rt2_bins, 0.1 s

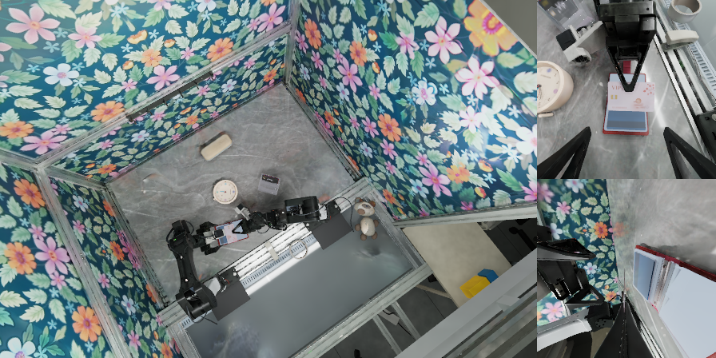R 167 106 67, 22 93 -30, -10 -29 -95, 0. L 190 182 106, -16 -62 -77, -96 26 -1, 94. Camera 51 -19 1388, 18 -12 -98, -54 -84 0

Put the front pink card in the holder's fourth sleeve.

0 128 130 127 128 128 127 255 128 128 128 128 128 128 0
